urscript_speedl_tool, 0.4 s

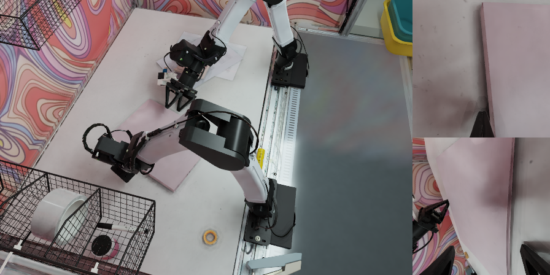R -119 769 583, -48 59 -65, 40 81 44, 76. L -252 786 366, -34 87 36, 63 -7 77, 0. Camera 810, 0 86 51, 100 0 0

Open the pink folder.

speedl(in_tool([0.000, 0.009, -0.012, 0.00, -0.01, 0.01]), a=5) # right
rq_move(54) # right
speedl(in_tool([0.003, -0.011, -0.012, 0.00, 0.00, -0.01]), a=5) # left
rq_move(255) # left
